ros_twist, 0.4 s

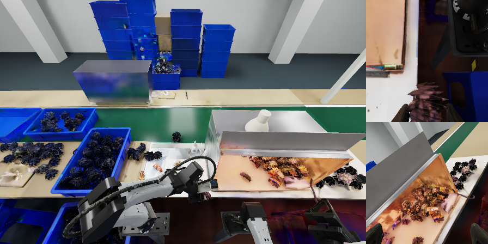R -55 -340 369, 71 -68 -17, -67 -59 -45, 93. L 98 -42 83, -5 -63 -77, -100 2 5, 42. Camera -129 73 805, 71 -2 -71, -2 -100 1

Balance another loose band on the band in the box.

right_twist: {linear: {x: 0.000, y: 0.000, z: 0.000}, angular: {x: 0.00, y: 0.00, z: 0.00}}
right_gripper: {position: 0.093}
left_twist: {linear: {x: -0.005, y: -0.094, z: -0.009}, angular: {x: 0.07, y: -0.01, z: 0.67}}
left_gripper: {position: 0.015}
